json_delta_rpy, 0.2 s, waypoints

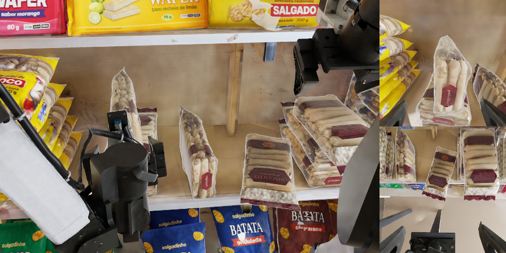R 197 -270 319, 50 1 -86, 2 -100 0, 92. L 285 57 169, 99 12 -2, 12 -99 4, 92. Camera -249 -23 534, 85 -7 -52, -8 -100 0

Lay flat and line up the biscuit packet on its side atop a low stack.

{"left": {"position": {"x": 2.9, "y": -4.2, "z": -6.6}, "rotation": {"roll": 2.3, "pitch": -0.6, "yaw": 1.4}}}
